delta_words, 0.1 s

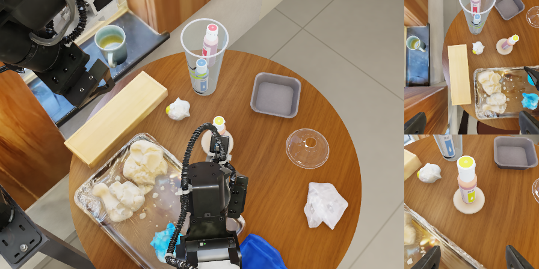R 26 752 259, 11 66 74, 99 0 -15, 67. L -171 529 351, 33 88 34, 70 1 -71, 94. Camera 851, 0 91 41, 100 0 0

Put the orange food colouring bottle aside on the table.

R left 4 up 16 away 29 tipaway 6 ccw 2 tipright 1 close 1
